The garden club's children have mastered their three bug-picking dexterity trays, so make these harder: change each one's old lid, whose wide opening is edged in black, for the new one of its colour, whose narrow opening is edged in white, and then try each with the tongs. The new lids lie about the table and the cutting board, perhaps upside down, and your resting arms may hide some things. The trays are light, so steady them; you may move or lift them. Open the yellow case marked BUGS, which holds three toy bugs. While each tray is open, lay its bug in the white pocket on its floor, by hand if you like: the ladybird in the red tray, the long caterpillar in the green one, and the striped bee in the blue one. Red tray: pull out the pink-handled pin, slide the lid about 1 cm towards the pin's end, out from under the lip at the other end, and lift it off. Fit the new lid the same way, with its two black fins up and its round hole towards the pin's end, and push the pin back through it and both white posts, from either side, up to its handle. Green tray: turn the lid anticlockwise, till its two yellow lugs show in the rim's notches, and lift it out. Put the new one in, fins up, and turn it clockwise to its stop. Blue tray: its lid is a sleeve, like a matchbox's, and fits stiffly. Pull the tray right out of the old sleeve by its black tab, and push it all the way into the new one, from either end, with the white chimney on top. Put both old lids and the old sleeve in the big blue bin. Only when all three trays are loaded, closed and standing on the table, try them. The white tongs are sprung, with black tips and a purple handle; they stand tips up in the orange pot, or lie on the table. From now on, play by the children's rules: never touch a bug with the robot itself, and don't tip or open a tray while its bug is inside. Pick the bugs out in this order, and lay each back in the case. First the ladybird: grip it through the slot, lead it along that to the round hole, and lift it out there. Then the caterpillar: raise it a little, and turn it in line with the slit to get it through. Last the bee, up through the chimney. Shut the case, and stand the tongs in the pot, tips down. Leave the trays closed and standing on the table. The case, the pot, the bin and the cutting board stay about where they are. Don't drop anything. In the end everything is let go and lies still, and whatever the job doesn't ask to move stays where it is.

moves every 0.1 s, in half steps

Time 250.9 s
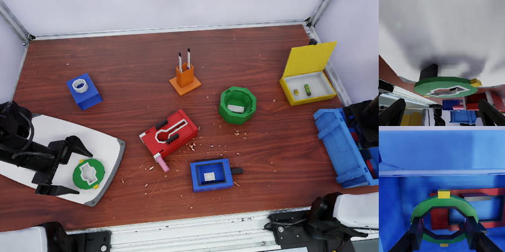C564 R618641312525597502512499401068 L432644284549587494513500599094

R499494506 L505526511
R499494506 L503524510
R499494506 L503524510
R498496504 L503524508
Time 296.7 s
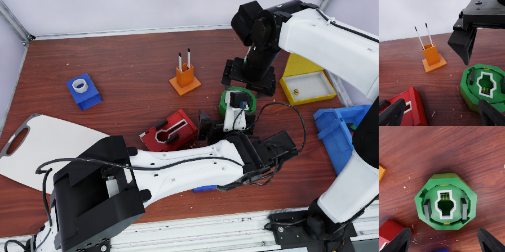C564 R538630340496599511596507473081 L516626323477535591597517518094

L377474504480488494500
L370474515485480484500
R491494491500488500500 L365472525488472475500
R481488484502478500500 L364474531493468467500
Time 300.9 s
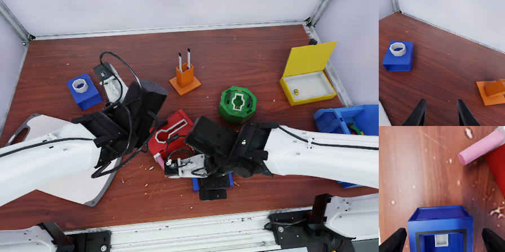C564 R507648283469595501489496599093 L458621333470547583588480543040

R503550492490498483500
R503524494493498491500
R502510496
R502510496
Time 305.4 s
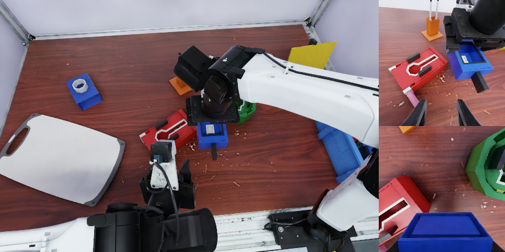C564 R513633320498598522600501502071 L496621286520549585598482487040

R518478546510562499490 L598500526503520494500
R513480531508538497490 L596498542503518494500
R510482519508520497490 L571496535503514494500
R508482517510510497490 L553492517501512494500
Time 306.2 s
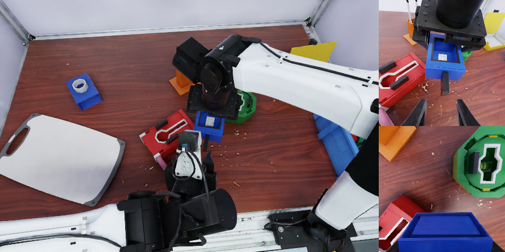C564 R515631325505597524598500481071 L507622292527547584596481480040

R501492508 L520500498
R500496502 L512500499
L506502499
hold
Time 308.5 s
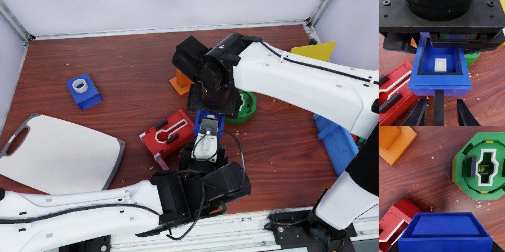C564 R515630326505597526598500480071 L512628302519550584598497480040

L496502504
L496502502
L496502502
L496504502
L496502502
L496502500
hold
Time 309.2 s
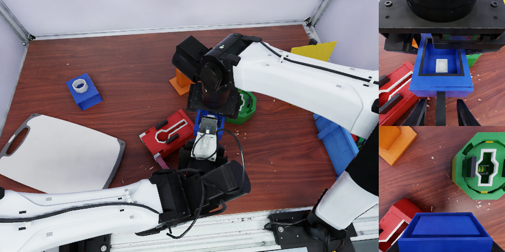C564 R515630326505597526598500480071 L511628303519550584598497480040

L498502498500500502466
L500502500500500502466
L500500500500500500483
hold
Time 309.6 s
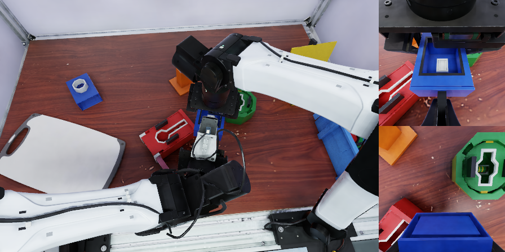C564 R515630326505597526598500480071 L511628303518550584598498480010

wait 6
R501500506 L499500492
R503500512500498502490 L500500482
R502500520 L497502474
R505498531 L493502467
R508498543 L488502457
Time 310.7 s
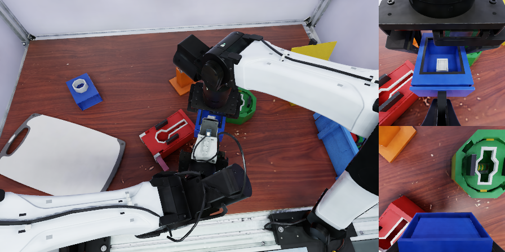C564 R516630325505597523598499482072 L511628301518549585598498480010

R508500559 L485504448
R511502571508502499490 L484506442
R514502582512504499490 L482506440
R509504567512502499490 L481508452
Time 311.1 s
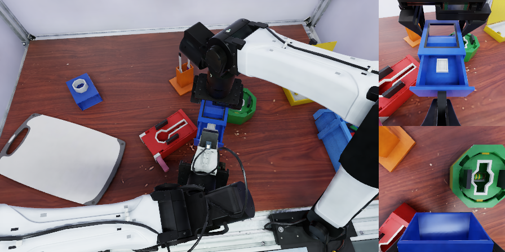C564 R518629331504598521598500481072 L511627295518549585598498480010

R499508546510500499490 L481508468
R498510542508500499490 L481508472
R502510544508500497490 L481508470
R503510547508502497490 L481508468
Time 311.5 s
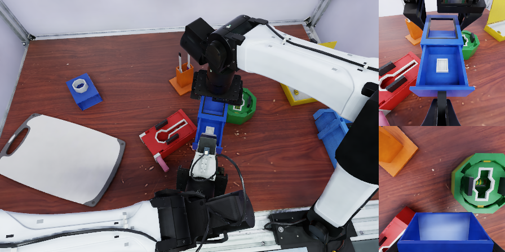C564 R518629333504597522598500482072 L510627293518549585598497481010

R506510545508502497490 L483508466
R506510543508502497490 L483508470
R504510537508502497490 L484506474
R503510532506502497490 L486506481
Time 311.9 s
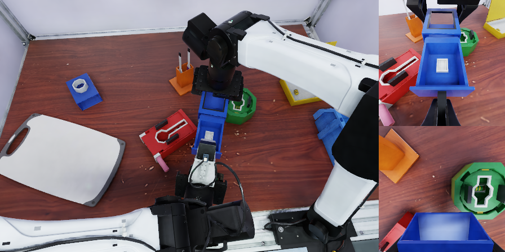C564 R518628337503597524598502481072 L510628290518550585598498481010

R502512524 L487504487
R503518514 L489500493
R505524511501500494490 L489496493
R505526509499500492490 L491496493
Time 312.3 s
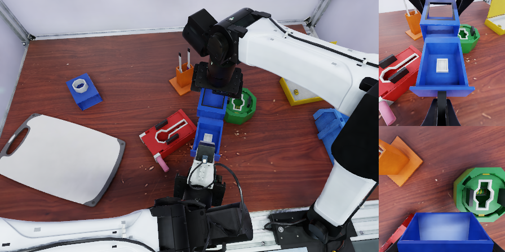C564 R517628338502597526598503481072 L509629289518551584598499480010

R505522509499500494490 L492494495
R508516505 L496492498
R506506503 L496494500
L498496502
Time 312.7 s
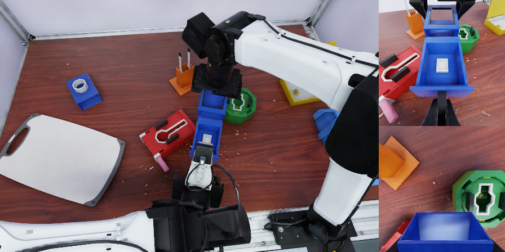C564 R518630340505597525598500481072 L508629288518551584598498480010

hold
R500500496
R500500496
R500500496
R500500496
R500500496
R500500496
R500500496
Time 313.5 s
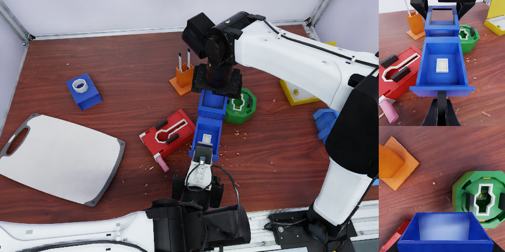C564 R518630340505597525598500481072 L508628288518551584598498480010

hold
hold
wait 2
R501464506 L506484505
R503430514 L509466509
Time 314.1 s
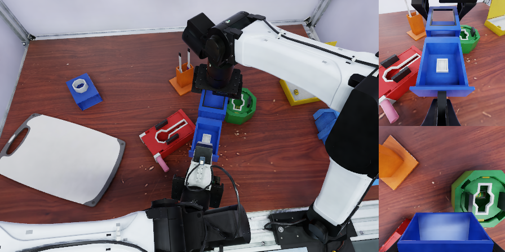C564 R519629339505597525598500481072 L508628288518550585598499480010

R516400524500498500490 L519462514
R533394531 L528462517500500496490
R570416523492494495490 L534484523500498496490
R595434515485492490490 L537508528500496498490
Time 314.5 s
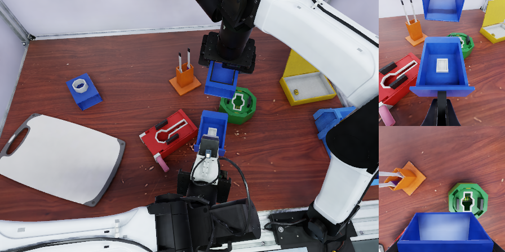C564 R524610346503596529598503480072 L512623290518549585598496481010

R618450510483488492490 L541540528
R628452511484484494490 L545560529500498498490
R636464503486480497490 L540578526
R639458500492478501490 L538590524501500492490
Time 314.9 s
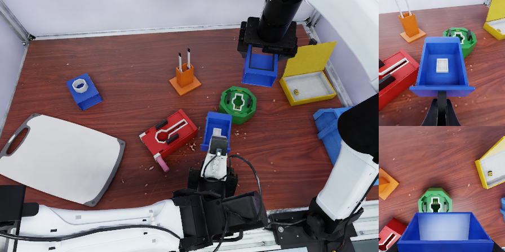C564 R548605350508597521598496481072 L516633294516549586599497483010

R637458493497474506490 L525596516501500492490
R636464485499474506490 L515596512501500494490
R633482475499472506490 L511562507501502494490
R629494473502470504490 L513528507501502492490
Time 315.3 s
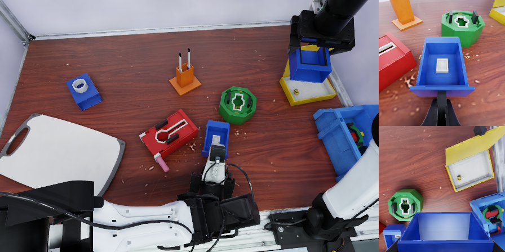C564 R574601347506598519599496485072 L517645295516549586599497483010

R626504466504470504490 L511508507499500492490
R622506466510470505490 L509506507
R617512459514468503490 L503510506
R611518453518468504490 L503510506
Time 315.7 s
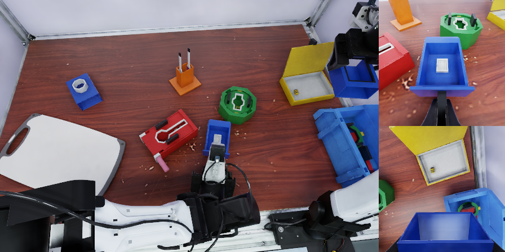C564 R598605337504598517600497491072 L518645295517548586598495484010

R602526444520468500490 L506510505
R594532441522468498490 L504510500
R581544436522468496490 L504510498
R571552433525468492490 L504504498
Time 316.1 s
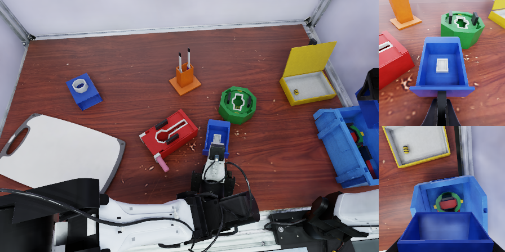C564 R615614321503598520600497498072 L518646296517548586599495484010

R549560434525470492490 L504502498
R532562439525470490490
R510556459523474490490
R497552474521478490490
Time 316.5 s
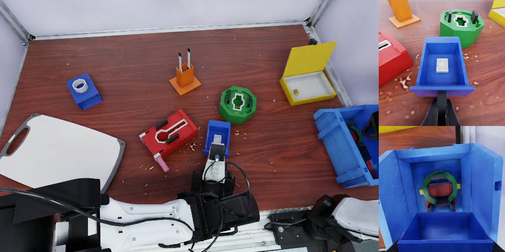C564 R619627305504597523600495505072 L518647296517549585598494483010

R496526500521482492490
R500504516519486496490
R507488529518490498490
R503488526514494499490
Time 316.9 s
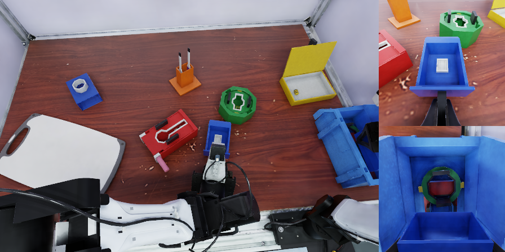C564 R619630304505596527599492510072 L518646296517549586598494483010

R500490522512496501490
R498490520512496503490
R498492516510496503490
R499492512508498501490
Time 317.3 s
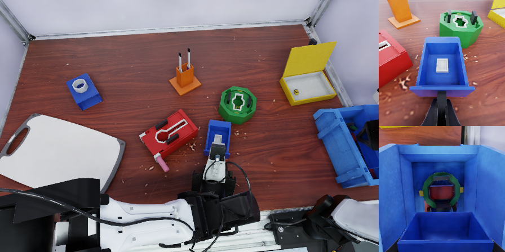C564 R619630306504595531599492511072 L518646296517549586598494483010

R501494508
R502496504
R502496500
hold
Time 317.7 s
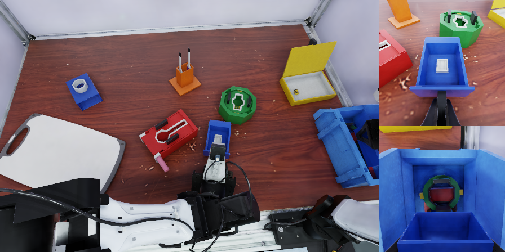C564 R619629306504595532599492511072 L518646296517549586598494483010

hold
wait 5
R500510502495500506490 L500508500500500504490
R499520506491500509490 L500514500
R499526506489498511490 L498518500499500506490
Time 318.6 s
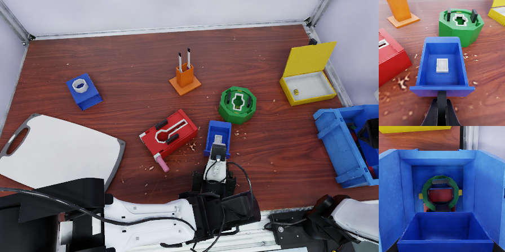C564 R619630307503595531599493511072 L519648296517549585598495483010

R495530506489498513490 L498516500499500506490
R494524501491498509490 L498510500
R494520501493500507490 L500508500
R494522499493500509490 L498510500500500504490
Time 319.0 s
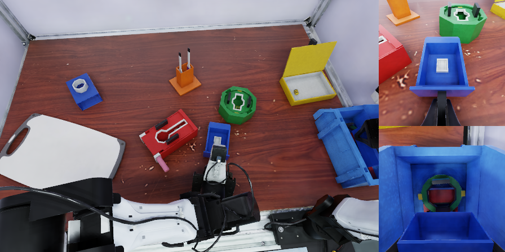C564 R619632307500596528599497511072 L518650296516550585599497483010

R494526499491500509490 L500512500
R494528499491500511490 L500512500
R496520502493500507490 L500506500
R496514502495500506490
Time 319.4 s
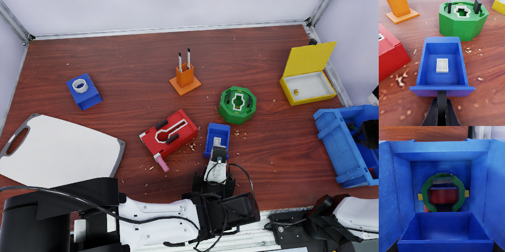C564 R619635307497597526599500511072 L519651296515550585599498483010

R496508502
R496508502
R496508502
R496508502
R496506502
R496504502
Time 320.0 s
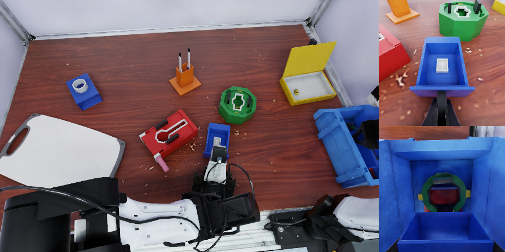C564 R619636307496597525599501511072 L519651296515550585599498483010

hold
hold
hold
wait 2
R500500500500498500514
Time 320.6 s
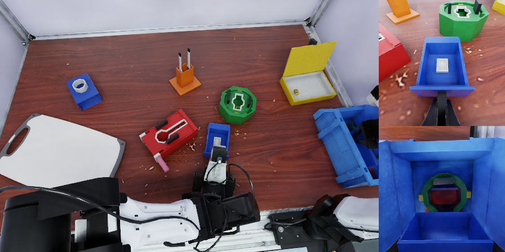C564 R619636307496597525599501511073 L519651296515550585599498484010

R500500500500498500507 L500500500
L500500500500502502514
L500500500500502502512
L500500500500500502511
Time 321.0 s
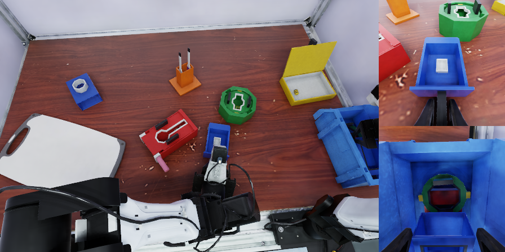C564 R619636307496597525599501511079 L519651296515550585599498483021

hold
hold
hold
hold
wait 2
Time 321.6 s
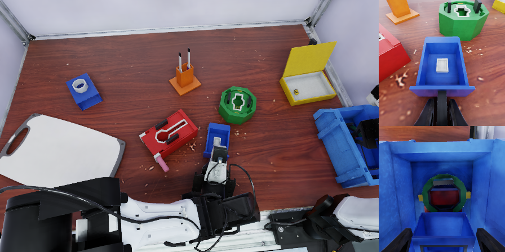C564 R619636307496597525599501512079 L519651296515550585599499483021

hold
hold
R502470498509502491500 L498476482499502488500
R506438499520504480500 L498452464498504476500
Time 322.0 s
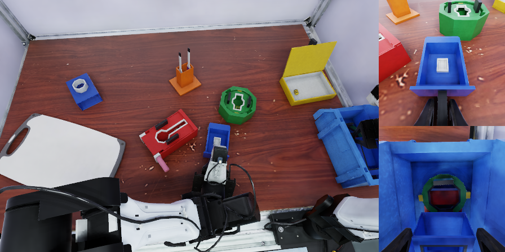C564 R619635307497597526599500512079 L518651295515550585599499483021

R504414502525502474500 L494436459499504470500
R500406504527502474500 L498428460499504468500
R496426520517502486495 L498434484498498476500
R497444534511504493495 L491442505497496488500
